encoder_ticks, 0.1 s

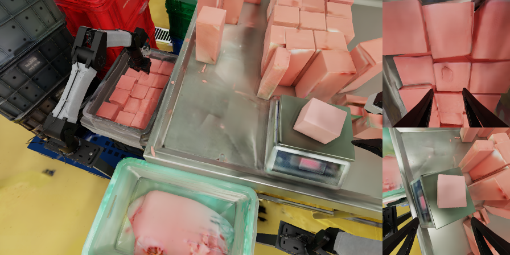R joints -8 85 96 -89 -33 -87, 280 -385 248, 25 52 -82, 97 -18 18, 94. L joints 2 162 124 -45 0 -1, 525 456 -181, 10 1 -99, 5 -100 0, 55. Camera -81 -73 705, 40 16 -90, 37 -93 0
1962,3010,3144,1031,1671,1056,94,2067,3894,3455,1532,2049,2034,55

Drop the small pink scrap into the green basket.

1962,3010,3144,1031,1671,1056,95,2066,3912,3469,1541,2046,2010,55
